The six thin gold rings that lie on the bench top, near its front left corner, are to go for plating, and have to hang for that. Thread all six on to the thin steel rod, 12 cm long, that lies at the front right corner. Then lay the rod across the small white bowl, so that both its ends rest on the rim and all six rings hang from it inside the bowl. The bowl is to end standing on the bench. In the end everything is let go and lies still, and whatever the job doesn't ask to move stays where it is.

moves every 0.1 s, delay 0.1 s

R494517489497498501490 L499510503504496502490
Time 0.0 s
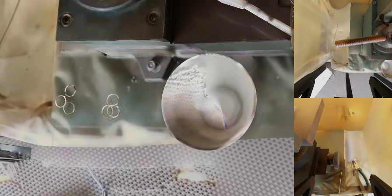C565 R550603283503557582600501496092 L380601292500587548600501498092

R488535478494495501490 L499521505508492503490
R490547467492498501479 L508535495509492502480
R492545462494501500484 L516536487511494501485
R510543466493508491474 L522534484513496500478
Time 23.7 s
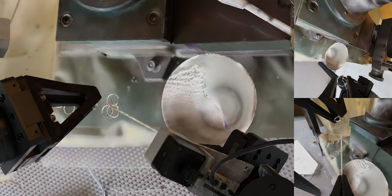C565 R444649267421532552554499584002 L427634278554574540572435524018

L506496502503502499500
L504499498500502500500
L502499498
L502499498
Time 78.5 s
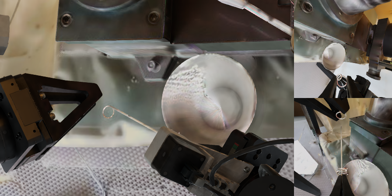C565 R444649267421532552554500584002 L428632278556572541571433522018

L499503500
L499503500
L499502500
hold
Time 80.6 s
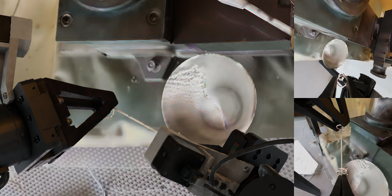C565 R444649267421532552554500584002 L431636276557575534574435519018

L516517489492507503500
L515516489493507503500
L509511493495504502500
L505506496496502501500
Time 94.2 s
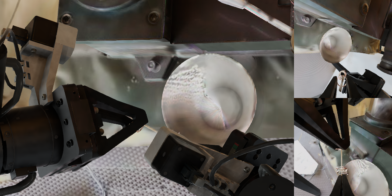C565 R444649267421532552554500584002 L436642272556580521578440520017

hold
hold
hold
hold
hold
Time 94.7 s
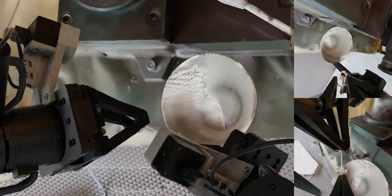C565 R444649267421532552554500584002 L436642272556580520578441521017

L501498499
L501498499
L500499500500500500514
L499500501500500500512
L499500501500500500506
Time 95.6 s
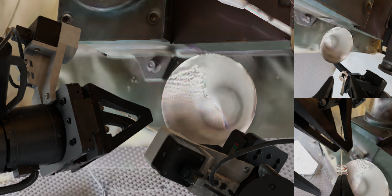C565 R444649267421532552554500584002 L436643273556581520578441521029

L481478512509491496500
L477472513512489495500
L475469513513488495500
L467477517510484497500
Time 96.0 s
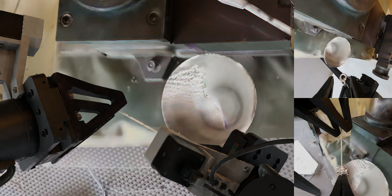C565 R444649267421532552554500584002 L430637277556577532573436524029

L459487522506481498500
R505509506496504493499 L456494522502479499500
R509517512492508487499 L457496519502480500500
R510517515490509482499 L466496513502485500500
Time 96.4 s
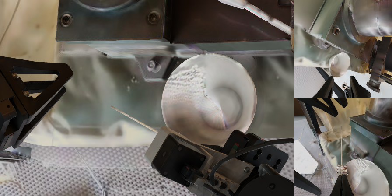C565 R444650268422535552555500584002 L416634284548574548566434536029

R511515517490508481499 L472496509502488500500
R513515515489507479499 L483496505502493500500
R515517512487507478499 L492496502502496500500
R518516510486507477499 L498496500
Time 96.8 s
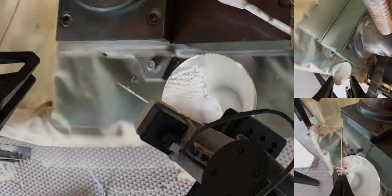C565 R445651273431549553560498580002 L408634287541574553561434544029

R520515509485507477499 L499496500
R521515507485506477499 L499496500
R521516504485506478499 L499496500
R519515503487505480499 L499496500
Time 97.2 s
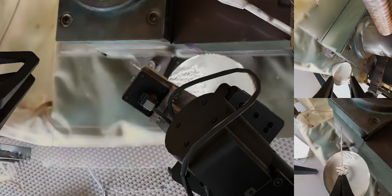C565 R447652277444566550564496577002 L408634287541574554560434544029

R517513503488504482499 L499496500
R514513502490503486499 L499496500
R512512501492502489499 L499497500
R511513498494501491499 L499498500
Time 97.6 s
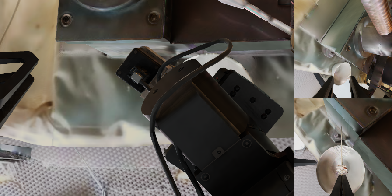C565 R449654279455577545566495575002 L408633286541573554560433544029

R509511498495501492499
R504509497496500497499
R499508496496500501499
R499507497497500502499
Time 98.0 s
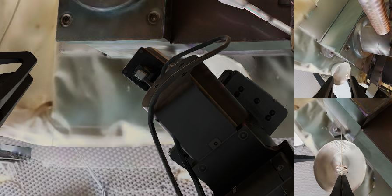C565 R451657278458580542566495575002 L408633286541573555560433543029

R499507497
R500507497
R501508497
R501508496497500500499
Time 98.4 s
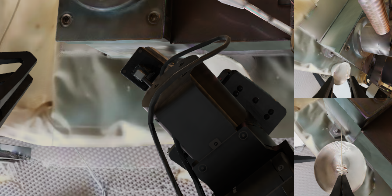C565 R450656279457580542566496575002 L408633286541573555560433543029

R501508496497500500499
R501508496497500500499
R501508496497500500499
R501508496497500500499
R501507497
R501504498
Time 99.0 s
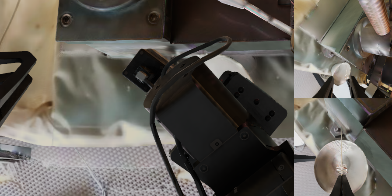C565 R450658278457580541566496575002 L408633286541573555560433544028

hold
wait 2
R501507499498501499499
R502513499496500497499
R502515498496500497499
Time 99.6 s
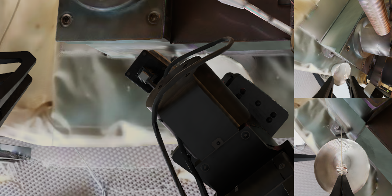C565 R450659278458581540566497575002 L408633286541573555560433544028

R502513498496500497499
R501507499
R501505500498500498499
R501504500
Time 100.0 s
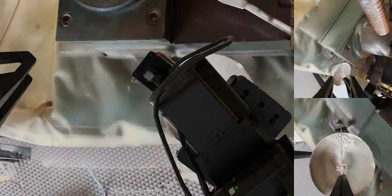C565 R451663277460584537566499575002 L408633286541573555560433544028

R501503500
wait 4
R500501500
R500502500
R500501500500500499514
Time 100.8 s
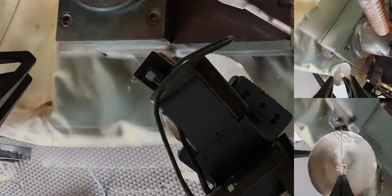C565 R451664277461585536566499575002 L408633287541573555560433544028

R500501500500500499507
R501500500500500499511
hold
hold
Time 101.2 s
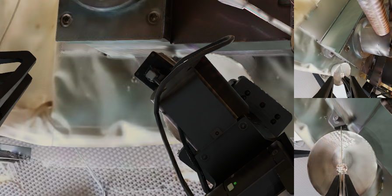C565 R451665277461585536566499575012 L408633287541573555560433543028

hold
R500493501502500501500
R499486502504500502500
R498472504508500505505
R497459506512500508505
R497447505516500511513
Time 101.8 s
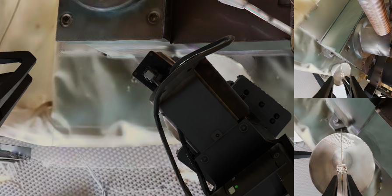C565 R451661277459583538566498575018 L408633287541573555560433544028

R498443504517500512511
R500450501515500510516
R501459500512500508510
R501476499507500504506
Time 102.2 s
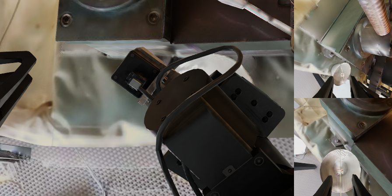C565 R450645279450570551567494574036 L408633287541573555560433544028

R501487499504500502500
R501493500
R501494500
R501494500
R501493500
R501493500
R501494500
R501494500
R501494500
R501494500
R501494500
R501494500
R501495500
